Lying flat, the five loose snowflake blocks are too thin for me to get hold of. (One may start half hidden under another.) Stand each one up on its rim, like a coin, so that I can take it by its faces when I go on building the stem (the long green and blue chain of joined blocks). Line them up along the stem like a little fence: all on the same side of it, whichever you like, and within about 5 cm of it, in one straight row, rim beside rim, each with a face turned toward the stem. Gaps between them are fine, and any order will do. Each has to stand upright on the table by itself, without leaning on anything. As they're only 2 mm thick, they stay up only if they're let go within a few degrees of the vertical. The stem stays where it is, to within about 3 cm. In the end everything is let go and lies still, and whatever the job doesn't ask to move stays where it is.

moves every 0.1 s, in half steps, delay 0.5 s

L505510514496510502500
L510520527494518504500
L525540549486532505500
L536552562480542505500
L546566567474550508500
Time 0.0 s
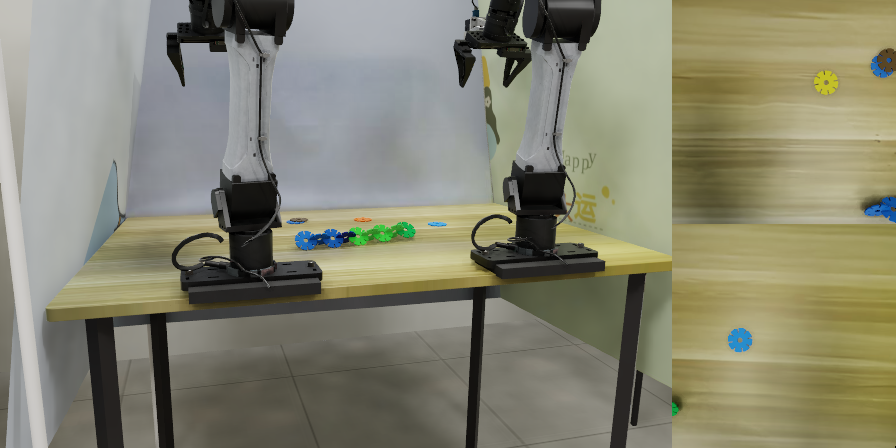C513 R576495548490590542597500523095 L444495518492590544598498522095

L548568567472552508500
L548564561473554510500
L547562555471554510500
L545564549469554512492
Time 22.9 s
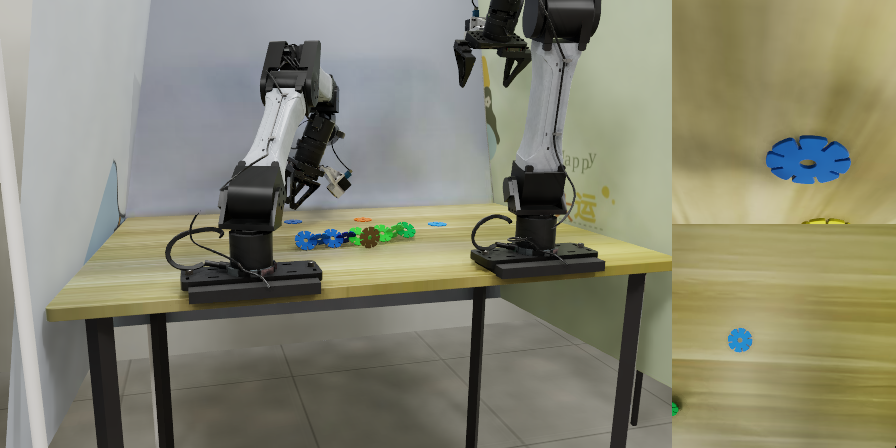C513 R576495548490590542597500523095 L475559563462592492533505406056

L504526498498490494500
L504526498498492494500
L504526498498492494500
L504528498496494494500
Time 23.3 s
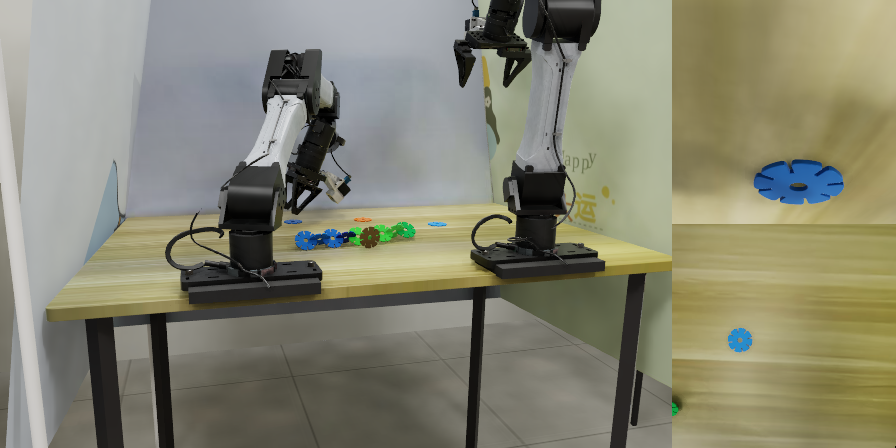C513 R576495548490590542597500523095 L475562562463592487541504409056

L504526498496494494500
L504526498496494494500
L504528498498494494500
L504528500498494494500
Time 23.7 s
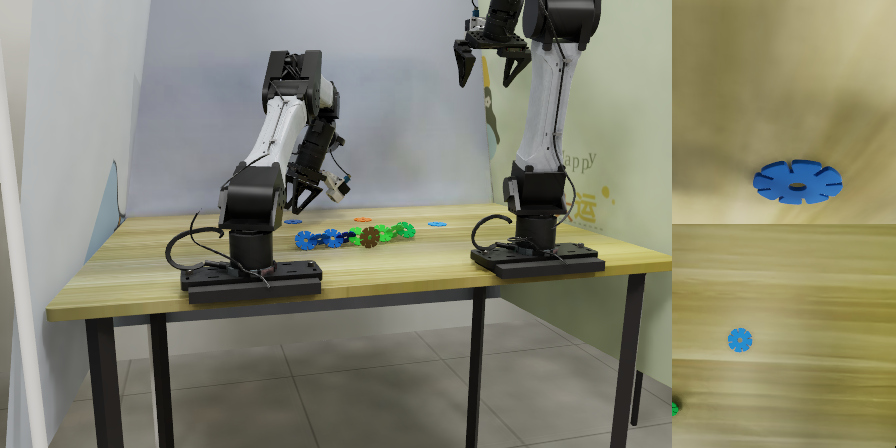C513 R576495548490590542597500523095 L475561562463592487542504409056

L504528500498494494500
L504528500498494494500
L504528500498494494500
L504528500498494494500
L504526500498494494500
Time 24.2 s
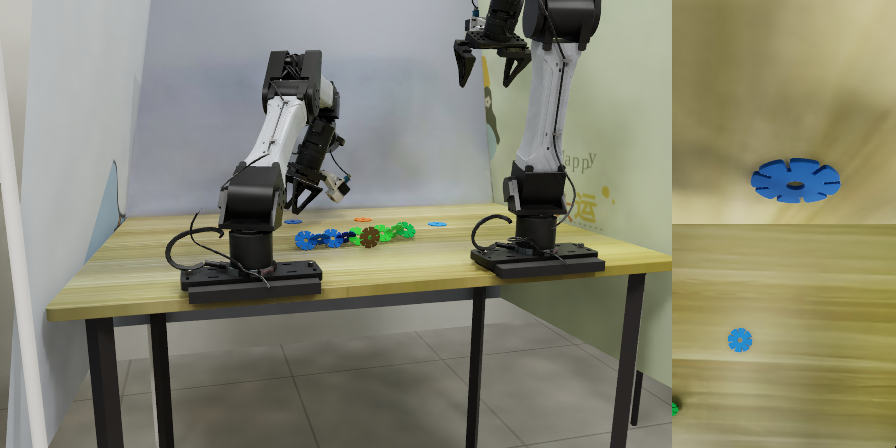C513 R576495548490590542597500523095 L475561562463592487542503409056

L504522502498496496500
L502512502
L502504504
L502500504
L502498506
L502498506
L502498506
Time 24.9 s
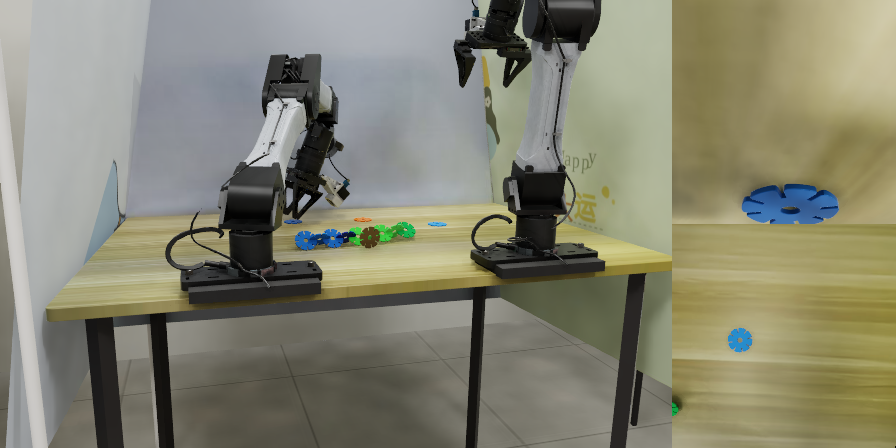C513 R576495548490590542597500523095 L475565562465592484544501410056

L502498506
L502498506
L502500504
hold
L502500504
hold
L502504506
L503508510504500500500
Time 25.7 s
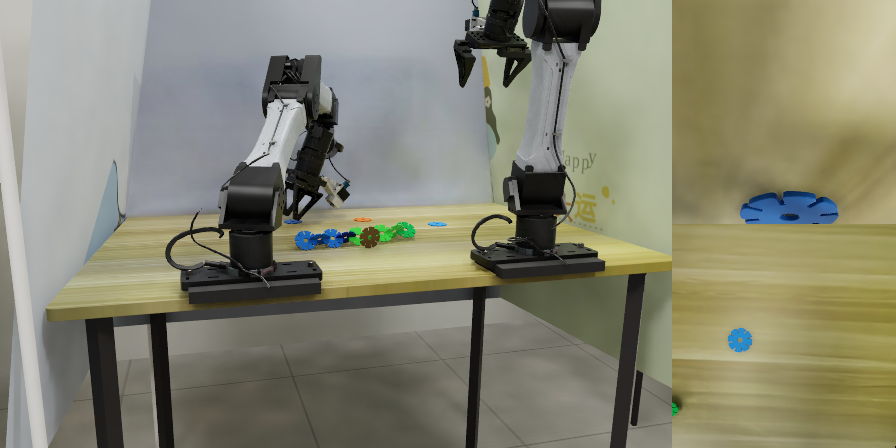C513 R576495548490590542597500523095 L476565562466592484544500410056

L502514508502500500500
L502518506
L502522502498500500500
L502524500
L502528496494500498500
L502530494
L502536492492500498500
L501542490492500498500
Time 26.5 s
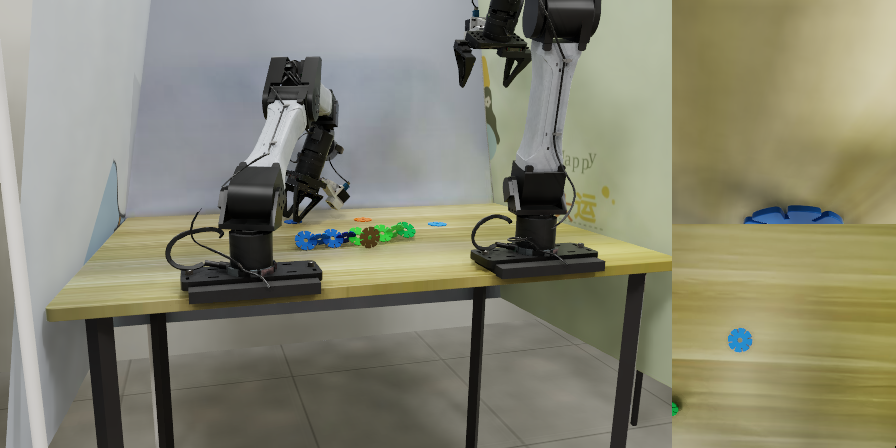C513 R576495548490590542597500523095 L476566562466593484544501410056

L501548490490500499500
L501552488488500501500
L501552488488500499500
L501552488490500499500
L501546490492500498495
L501542490492500498495
L502536492494500498490
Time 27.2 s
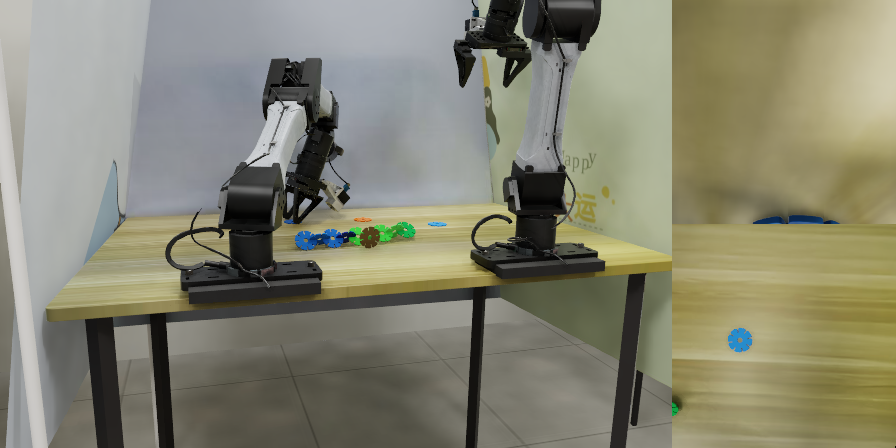C513 R576495548490590542597500523095 L476567562466592484544500410056

L502530494496500498490
L502522498498500498490
L502516500500500498490
L502508502502500498490
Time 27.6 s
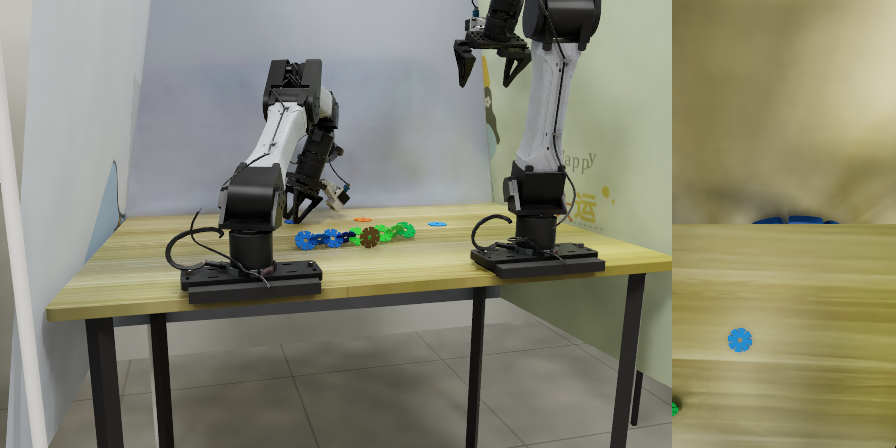C513 R576495548490590542597500523095 L476567562465592483544500410054

L502502502502500498490
L502504502502500498490
L502504502502500498495
L502504502502500498495
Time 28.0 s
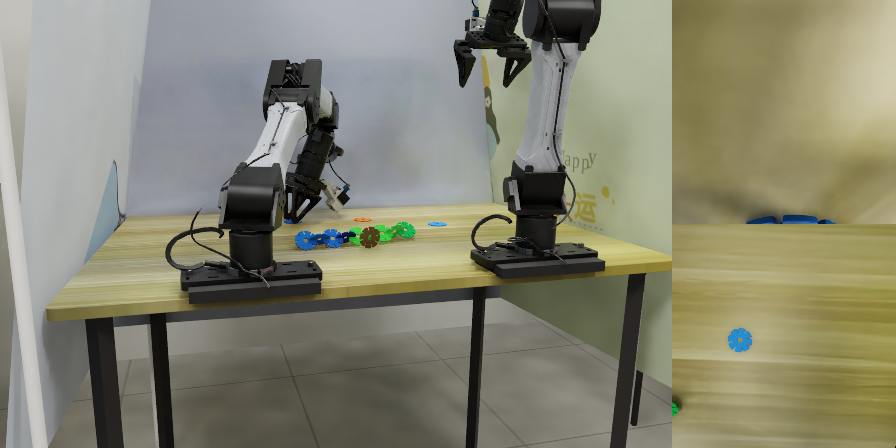C513 R576495548490590542597500523095 L476567562465592483544500410040

L502504502502500498495
L502504502502500498505
L502504502
L502504502
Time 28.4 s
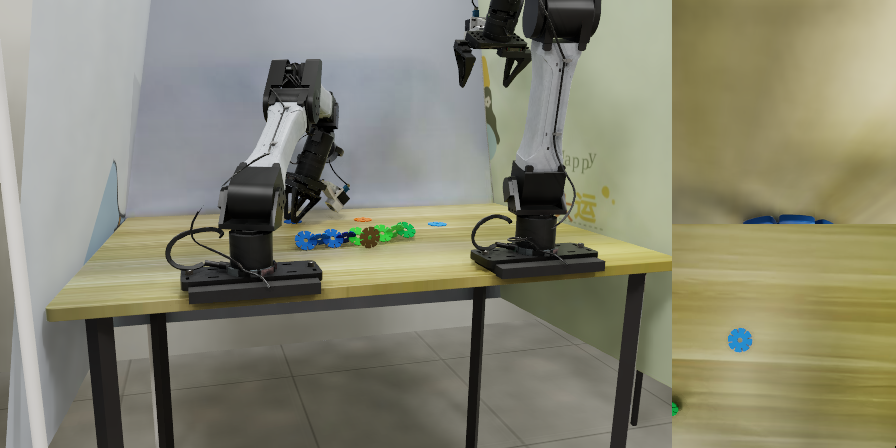C513 R576495548490590542597500523095 L476567562465592483544500410038

L502504502
L502504502
L502504502
L502504502
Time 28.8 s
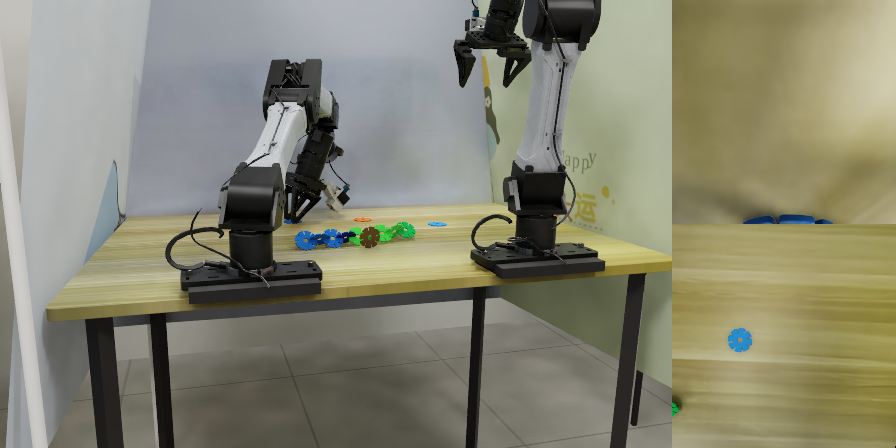C513 R576495548490590542597500523095 L476567562465592483544500410038

hold
hold
L504484492498496496500
L507466480494492494500
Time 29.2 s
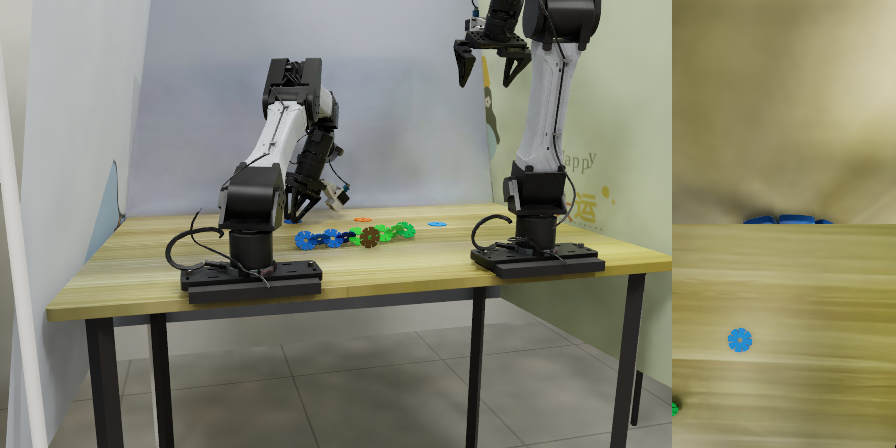C513 R576495548490590542597500523095 L476567562465592483544500410038

L522448503513482481500
L535432524530470468500
L541420514542462459500
L540408496546458457500
L539408474546456459500
L541416476550454459500
L544434471550454461500
L544444469548454463500
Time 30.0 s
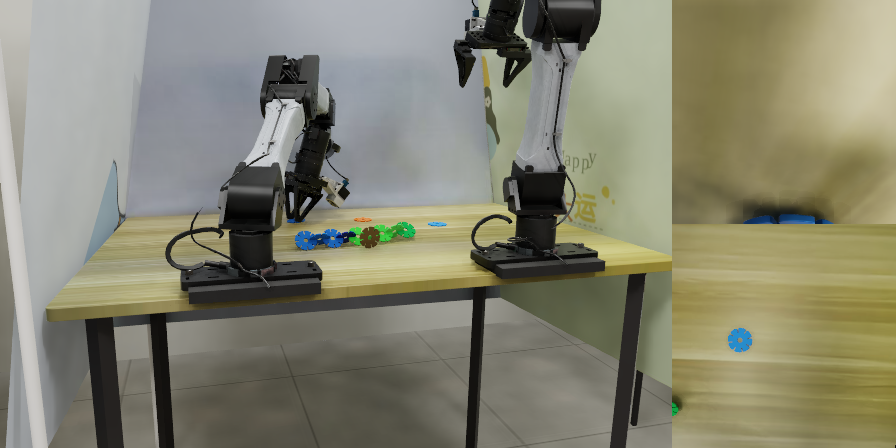C513 R576495548490590542597500523095 L478566562476596484552499414038

L544446467550454465500
L546444467552452467500
L542442465556450471500
L538442468559448474500
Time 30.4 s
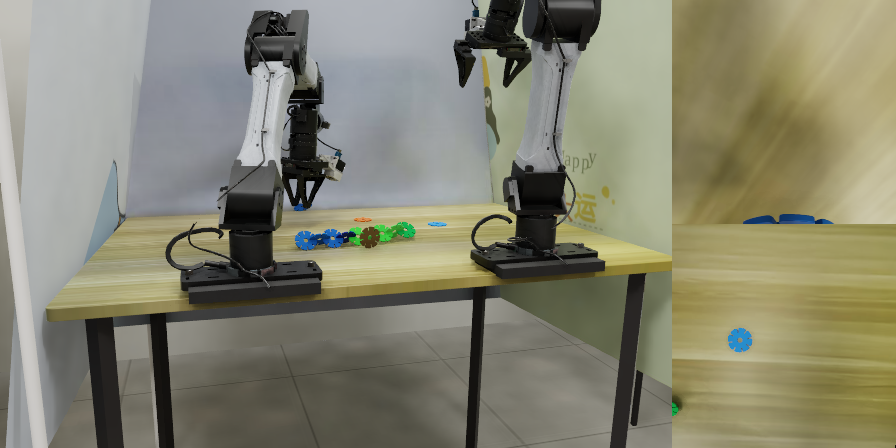C513 R576495548490590542597500523095 L482557553497600498569500428038

L534444466559446476500
L526446464559442478500
L516450463559436482500
L508452461559430486500
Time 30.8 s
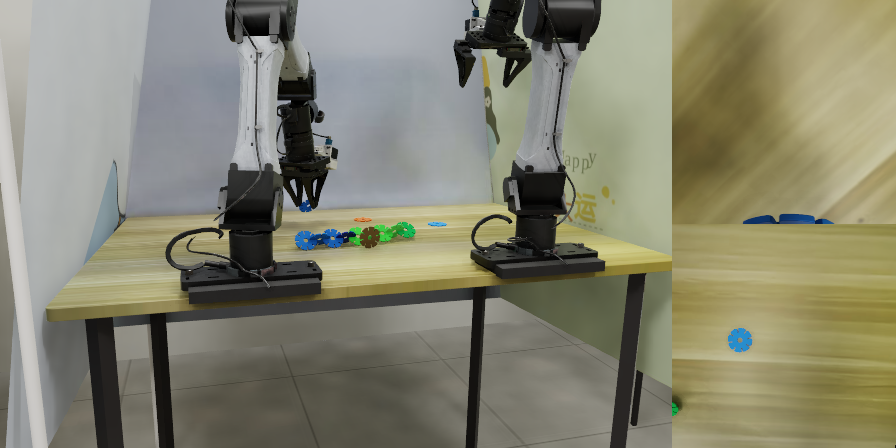C513 R576495548490590542597500523095 L486555539511598515584499446038

L500452460561426486500
L492452458565420486500
L487458453563424488500
L487464447561430488500
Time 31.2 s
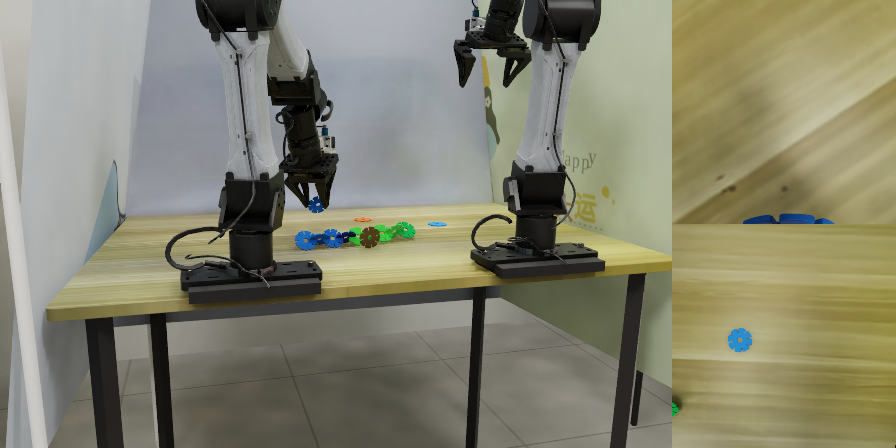C513 R576495548490590542597500523095 L492552525515591539594499466038

L487470453558438493500
L485476455554444497500
L488468469552450497500
L493462476552456497500
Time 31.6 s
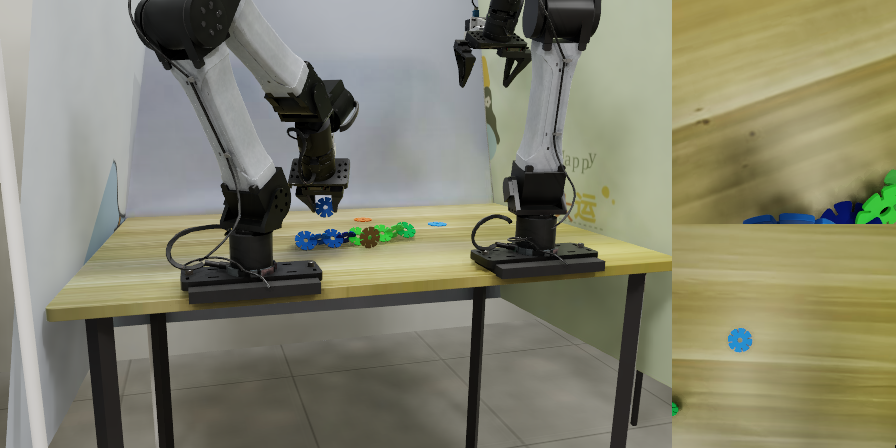C513 R576495548490590542597500523095 L496552512508579561599499489038

L503448488556460491500
L516442495559466484500
L531470508555474489500
L543498519550484493500
